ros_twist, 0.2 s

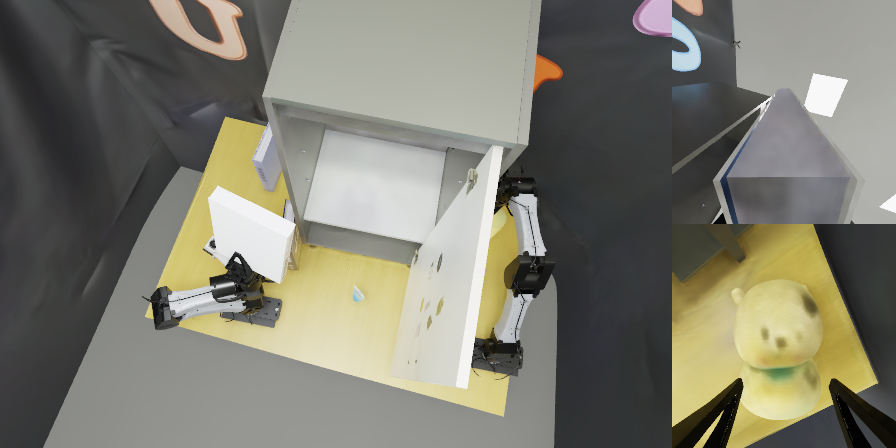R 460 -298 123, 14 17 -98, 81 -59 1, 94. L 66 340 538, 22 -2 97, -95 24 22, 31. Camera -148 83 1519, 30 6 -95, 19 -98 0

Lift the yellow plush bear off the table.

right_twist: {linear: {x: -0.004, y: 0.000, z: -0.002}, angular: {x: 0.01, y: 0.02, z: -0.02}}
right_gripper: {position: 0.094}
left_twist: {linear: {x: -0.004, y: 0.007, z: 0.002}, angular: {x: -0.03, y: -0.01, z: -0.01}}
left_gripper: {position: 0.000}
